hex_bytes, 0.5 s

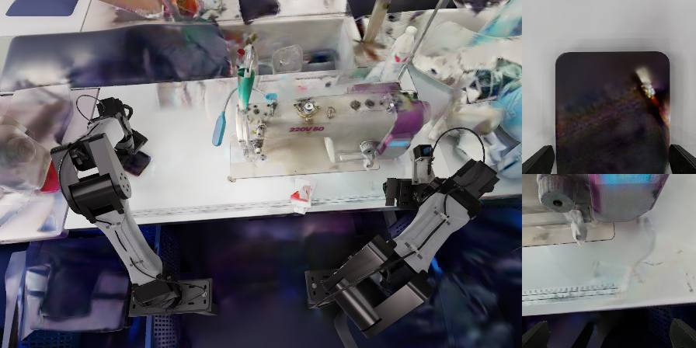R 356 690 319, 0 80 60, 100 1 0, 92. L -454 808 493, -35 92 19, 48 1 88, 91. Camera 828, -2 89 46, 100 2 0

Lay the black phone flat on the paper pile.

8008008008008008000028048027FF8007F57FA127
